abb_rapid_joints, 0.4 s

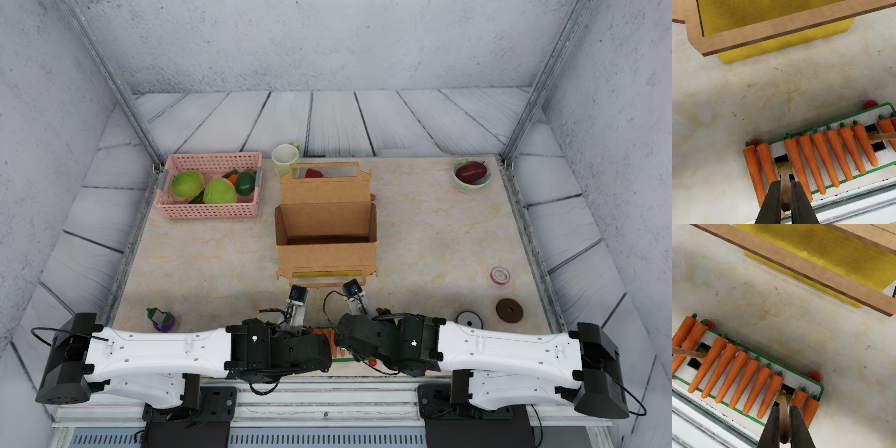R joints 77 63 45 -44 27 41, 135 -70 149, 54 30 -79, 48 -87 0, 7. L joints -83 75 53 -52 -34 -63, 124 57 145, 58 -16 -80, -27 -96 0, 8. Camera -140 -36 950, 55 1 -83, 0 -100 -2
T_ROB_R: MoveAbsJ [76.8,63.1,45.4,-44.0,26.9,40.8], vmax, fine, tool0;
T_ROB_R: g_MoveTo 7.0;
T_ROB_L: MoveAbsJ [-83.3,74.7,52.9,-52.3,-34.2,-63.0], vmax, fine, tool0;
T_ROB_L: g_MoveTo 8.1;

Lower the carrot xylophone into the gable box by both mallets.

T_ROB_R: g_MoveTo 0.0;
T_ROB_L: MoveAbsJ [-83.2,74.5,52.8,-52.1,-34.6,-62.7], vmax, fine, tool0;
T_ROB_L: g_MoveTo 19.5;
